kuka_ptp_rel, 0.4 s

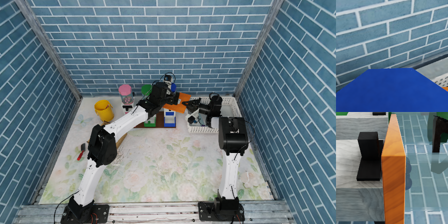R joints -2 128 77 50 -70 -91, 525 -164 165, 38 92 -1, 0 0 100, 6. L joints -39 135 124 -11 -14 -5, 556 -82 231, 86 -37 -35, -40 -92 -1, 91. Camera -120 -62 867, 64 -1 -77, -1 -100 0

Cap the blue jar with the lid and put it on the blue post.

R: PTP_REL {A1 -0.06, A2 0.07, A3 0.34, A4 -0.40, A5 -0.38, A6 -0.01}
R: GRIP(0.0)
L: PTP_REL {A1 0.06, A2 0.09, A3 0.11, A4 -0.18, A5 0.14, A6 -0.17}
L: GRIP(50.7)
